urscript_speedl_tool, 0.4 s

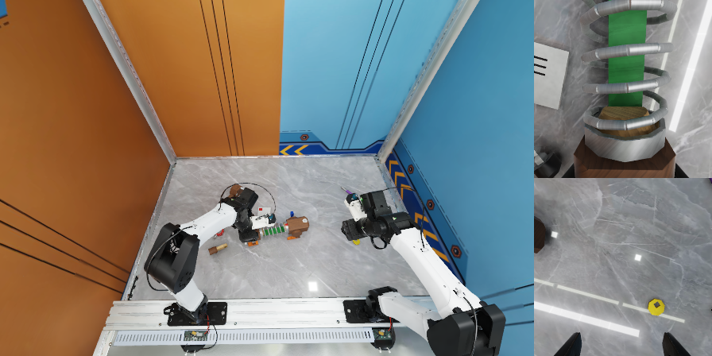R 301 751 364, -12 91 40, 96 0 27, 64. L -70 841 385, 24 97 6, 21 1 -98, 52. Camera 892, -1 78 63, 100 2 0

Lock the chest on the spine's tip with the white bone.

speedl(in_tool([0.000, 0.000, 0.000, 0.00, 0.00, 0.00]), a=5) # right
rq_move(79) # right
speedl(in_tool([0.017, 0.103, 0.005, 0.21, 0.00, -0.81]), a=5) # left
rq_move(223) # left
